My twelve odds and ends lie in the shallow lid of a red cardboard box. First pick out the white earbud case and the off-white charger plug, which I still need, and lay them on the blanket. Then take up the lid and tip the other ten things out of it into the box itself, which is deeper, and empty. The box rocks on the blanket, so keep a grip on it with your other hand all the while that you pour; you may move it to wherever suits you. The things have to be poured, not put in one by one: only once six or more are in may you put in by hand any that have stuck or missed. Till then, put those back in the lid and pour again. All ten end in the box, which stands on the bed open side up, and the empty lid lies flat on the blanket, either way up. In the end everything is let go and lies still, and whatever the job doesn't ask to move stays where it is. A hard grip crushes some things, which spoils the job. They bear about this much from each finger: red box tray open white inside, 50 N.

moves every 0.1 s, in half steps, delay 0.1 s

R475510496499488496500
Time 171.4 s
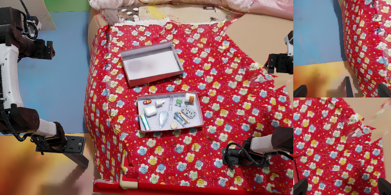C563 R628682378502588547600502492094 L401683395502589545600501493094

R449520494498476494500
R416536488494460489494
R395534482499450485494
R384534480503442482493
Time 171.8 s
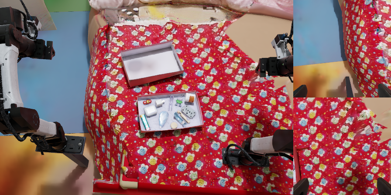C563 R618688377496591542600501506090 L401683395502589545600501493094

R382536480502440480500
R383540484502440480494
R384542488502440480500
R384544488503442482494
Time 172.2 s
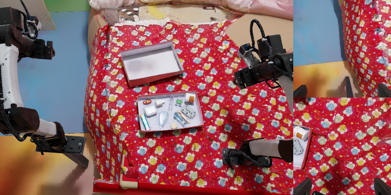C563 R596696372489593535591495542083 L401683395502589545600501493094

R383544490503442482500
R380552494500442481494
R379558496497440480500
R376560495498440482494
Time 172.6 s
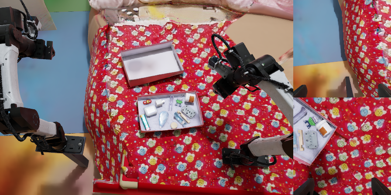C563 R572705368485595527567489573075 L401683395502589545600501493094

R375556493498438482495
R375554493499438484494
R372548494499436485500
R367538498501434489494
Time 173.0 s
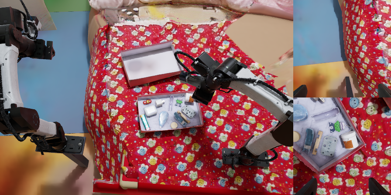C563 R553718364488598516538489592068 L401683395502589545600501493094

R361534495501432489495
R362538491499432490494
R365542486496432489500
R372544482494432487494
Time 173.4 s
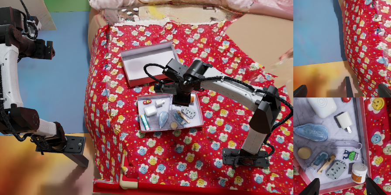C563 R533724364490599512509489599061 L401683395502589545600501493094

R377544480491432486500
R403538473489440485495
R429536469487448481500
R473522469488464483500
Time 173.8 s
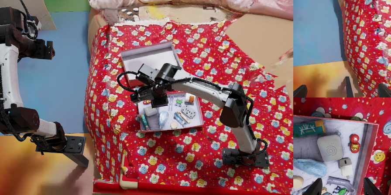C563 R511732364489599509478488597055 L401683395502589545600501493094

R501510470489478485500
R522502472489488487500
R518500477490494489500
R515500480491496492500
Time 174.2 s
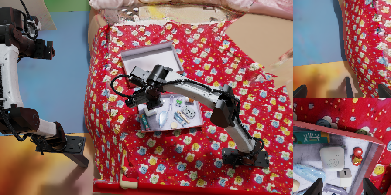C563 R507734363492599507467491594054 L401683395502589545600501493094

R513500481491496492500
R511502482493496492500
R508502487494498494500
R503504491
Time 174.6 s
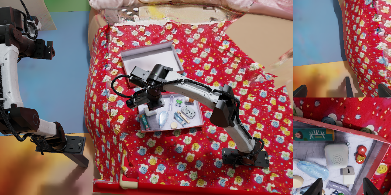C563 R509733361494600504466494594054 L401683395502589545600501493094

R503506495
R502504499
hold
hold
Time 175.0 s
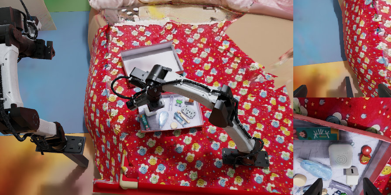C563 R509734360496600503465496594054 L401683395502589545600501493094

hold
R497520499503498503500
R496538495503496503500
R494562496503496503500
R484558501506496511500
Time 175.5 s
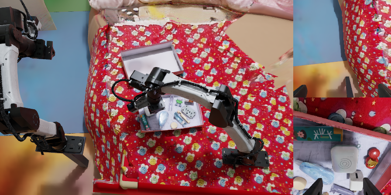C563 R511740359500600501464499593054 L401683395502589545600501493094

R476542510509496516500
R475530513509498516500
R483524506504498511500
R490518501503498508500
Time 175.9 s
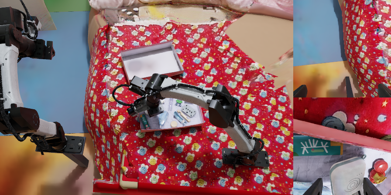C563 R509748359497600503463496593054 L401683395502589545600501493094

R492510501503498508500
R491504503503500508500
R491502503503500508500
R492498503503500508500
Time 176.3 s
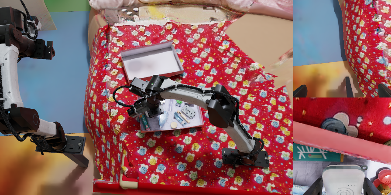C563 R509749359497600503463496593054 L401683395502589545600501493094

R492498503502500506495
R494496502504500505495
R496496501503500503490
R496496501503500503490
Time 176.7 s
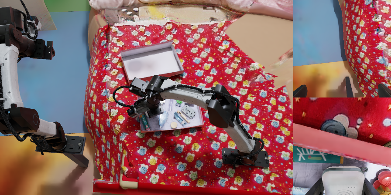C563 R509750359496600502463496593047 L401683395502589545600501493094

R497496503503500503490
R497496505503500501490
R497496505503500501495
R497496505503500501495
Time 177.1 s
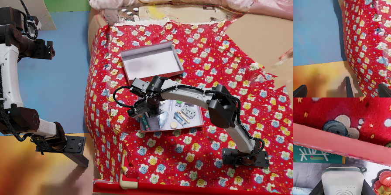C563 R509750359495600503463496593044 L401683395502589545600501493094

R497496505503500501495
R497498505503500501505
R497496505
R497498505
R497498503
R497496503
R497498503
R497498503
R497498503
R497498503
R497498503
hold
R499498503
R499480503
R499462503
R499426503502500506500
R504396499503500508500
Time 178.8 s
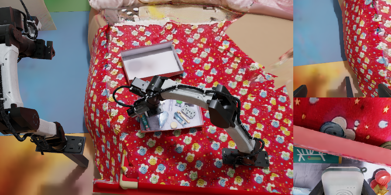C563 R506747360491599505463492593044 L401683395502589545600501493094

R535386497
R566384497497500499500
R613408504494500494500
R648438514492502488500
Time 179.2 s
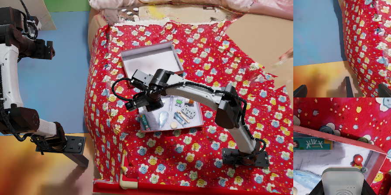C563 R506733361484598509463486592044 L401683395502589545600501493094

R685476523488502483500
R692498525485500480500
R687508522485496482500
R678506521485494486500
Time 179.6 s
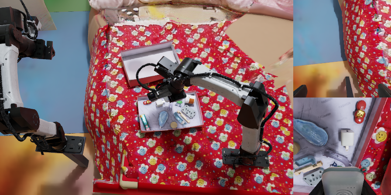C563 R532727369490599509466488593044 L401683395502589545600501493094

R675504518485492488500
R670500517486490490500
R667502514485490492500
R666504512483488493500
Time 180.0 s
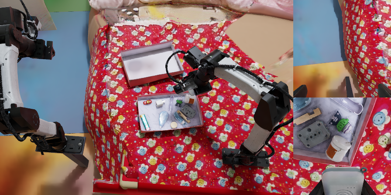C563 R560728377495600508467491594044 L401683395502589545600501493094

R649516505483488493500
R630528499481486494500
R590554485482486496500
R559572482485488499500
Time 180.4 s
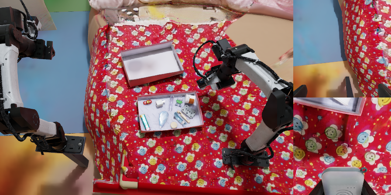C563 R585730383499600506467494594044 L401683395502589545600501493094

R528586476487490500500
R511588482490492501500
R501576485492496503500
R502566487492498501500
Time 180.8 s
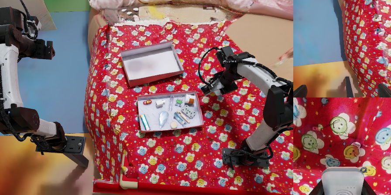C563 R590743383500600505462496592044 L401683395502589545600501493094

R503554484488500502500
R504546480485500501500
R505538477483500499500
R505532471483502499500
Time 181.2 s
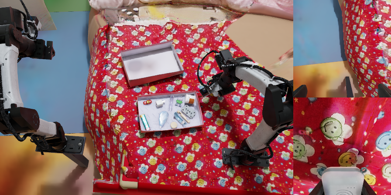C563 R589747384499600508462492592044 L401683395502589545600501493094

R508530468480502498523
R510528465480502498523
R510526465478502499514
R509526463478502499500
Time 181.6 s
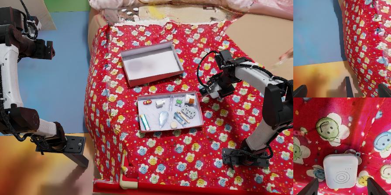C563 R589747385498600509461491592066 L401683395502589545600501493094

R509526463478502499500
R509522463478502499500
R506514468483502499500
R504506473487500500500
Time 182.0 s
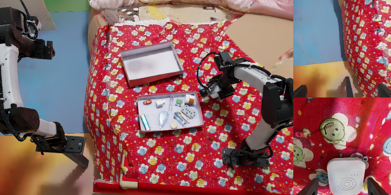C563 R590750383500600504462496592066 L401683395502589545600501493094

R500502481492500501500
R500500487
R500500494
hold
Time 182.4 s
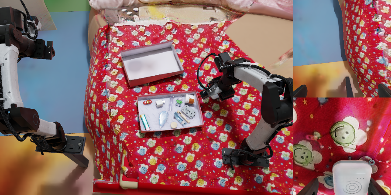C563 R590750381499600500462499593066 L401683395502589545600501493094

hold
hold
hold
R500474500
R500448500
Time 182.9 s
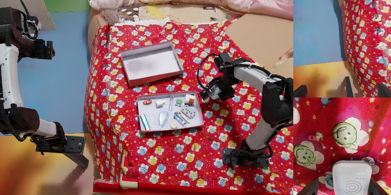C563 R590750380499600499462500593066 L401683395502589545600501493094

R492414503
R483382512507500502500
R449382506512500504500
R425396491513502506500
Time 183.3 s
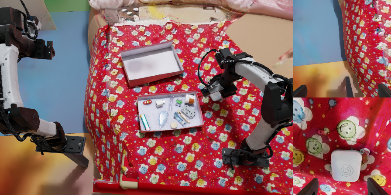C563 R589740381500600498462502592066 L401683395502589545600501493094

R379428473513504506495
R353450471515508508495
R336464475518512511490
R332474482519516513490
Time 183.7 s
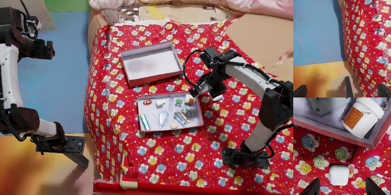C563 R571734375499600500457500590060 L401683395502589545600501493094

R328484490519520513490
R324490495520522515491
R323488500524522515490
R322484504527520518491
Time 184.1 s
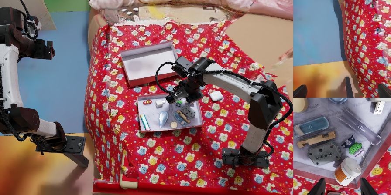C563 R543735367497600502458497591043 L401683395502589545600501493094

R341482511527520518492
R359482513525518517495
R406482521520516515500
R443480525517514513500
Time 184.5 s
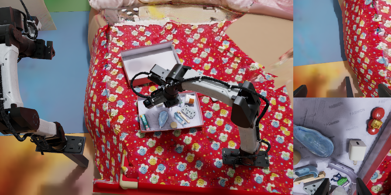C563 R522735364493599508462490592036 L401683395502589545600501493094

R472480524514512510500
R476478523514508510500
R476478523514506510500
R476478523514506510500
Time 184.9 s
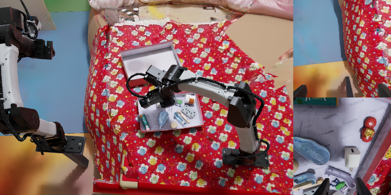C563 R522735365494599509464489593036 L401683395502589545600501493094

R475480521514504510500
R478484516509504509500
R484490509506502506500
R487494504504500505500
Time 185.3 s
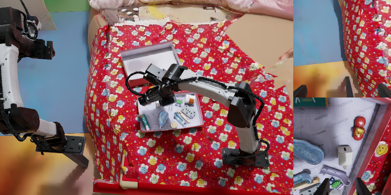C563 R520733367491599514467484593036 L401683395502589545600501493094

R492498501
R496500499
hold
hold
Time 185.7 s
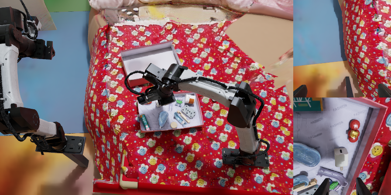C563 R519733368490598515467483593036 L401683395502589545600501493094

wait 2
R499522498497494499500
R497542499497490497500
R498568501496488495500
R501594502496488493500
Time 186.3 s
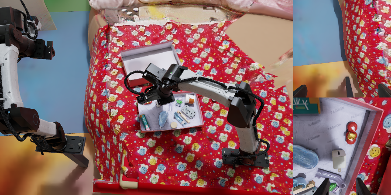C563 R518734368488598516467481592036 L401683395502589545600501493094

R501596504496490493500
R499582504496492495500
R497554505497494499500
R501538504
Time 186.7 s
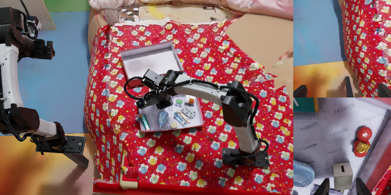C563 R517745369490598515464483592036 L401683395502589545600501493094

R506530500495496497500
R512530498494496496500
R513528496494496494500
R513528494494496494500
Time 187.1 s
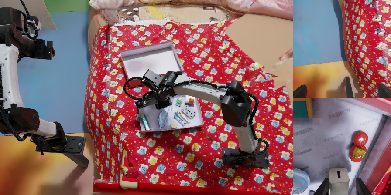C563 R516745370488598516464481591036 L401683395502589545600501493094

R513528494494496494495
R515528495494498494495
R513526494494498494490
R508518493494498496490
R503506497497498499490
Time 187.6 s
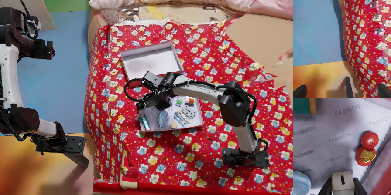C563 R517748369490598514462483591028 L401683395502589545600501493094

R503506497497500499490
R503506497497500499495
R503506497497500499495
R503504497497500499495
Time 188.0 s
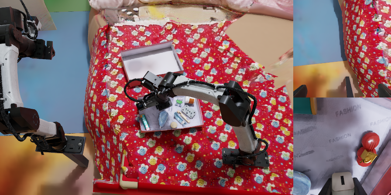C563 R517748369490599514461483591027 L401683395502589545600501493094

R503504497497500499505
R503504497
R503504497
R503504497
R503504497
R503504497
R501504497
R501504497
R501504497
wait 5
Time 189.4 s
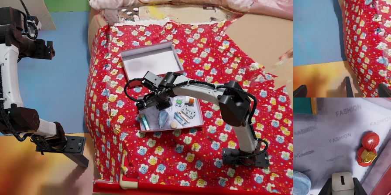C563 R517748369490599514461483591027 L401683395502589545600501493094

hold
hold
hold
R501484496
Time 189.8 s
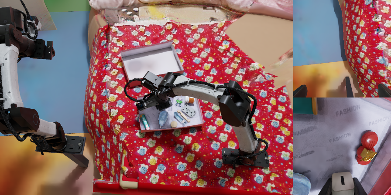C563 R517748369490599514461483591027 L401683395502589545600501493094

R502468493
R503434491
R504400488
R521378499498508501500
R533366516503516503500
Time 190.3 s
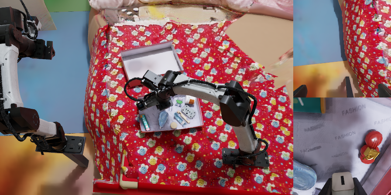C563 R518745367492599511461487591027 L401683395502589545600501493094

R571384537501530502500
R606398558501544502500
R635408577501558502500
R648412584504564505500
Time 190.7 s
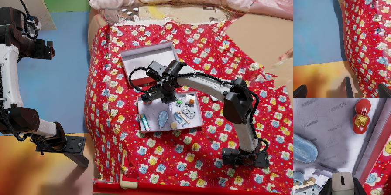C563 R527739373496600505473494596027 L401683395502589545600501493094

R652422578503564503500
R649432575501562502500
R645436574501562502500
R646438572500562500500
